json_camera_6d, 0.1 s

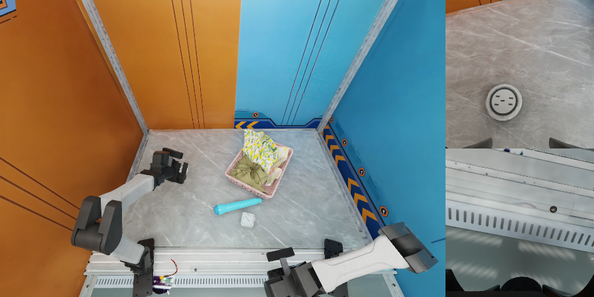R 221 532 632, -2 65 76, 98 -13 14, 53. L -225 139 925, 27 -5 96, 93 28 -24, 74. Camera 879, -1 -64 -77
{"right": {"position": [0.221, 0.532, 0.632], "rotation": [-0.194, -0.751, 0.631, 0.981, -0.133, 0.144], "gripper": 0.053}, "left": {"position": [-0.225, 0.139, 0.925], "rotation": [0.256, -0.959, -0.125, 0.929, 0.280, -0.241], "gripper": 0.074}}

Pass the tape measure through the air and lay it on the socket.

{"right": {"position": [0.248, 0.491, 0.637], "rotation": [-0.133, -0.759, 0.637, 0.991, -0.086, 0.105], "gripper": 0.012}, "left": {"position": [-0.212, 0.148, 0.899], "rotation": [0.253, -0.955, -0.154, 0.935, 0.282, -0.214], "gripper": 0.074}}
